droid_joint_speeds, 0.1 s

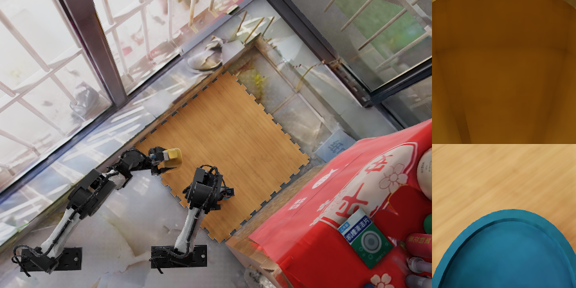R joints -18 141 38 30 37 64, 241 -409 81, 3 -63 -77, -100 -6 1, 93. L joints -38 155 77 60 43 9, 374 -202 201, 14 -97 -22, -99 -16 4, 61. Camera 166 -190 1747, 17 -12 -98, -1 -99 12

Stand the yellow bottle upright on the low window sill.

[0.00, 0.00, 0.00, 0.00, 0.00, 0.00, 0.00, 0.00, -0.01, -0.01, -0.03, 0.00, 0.01, 0.78]
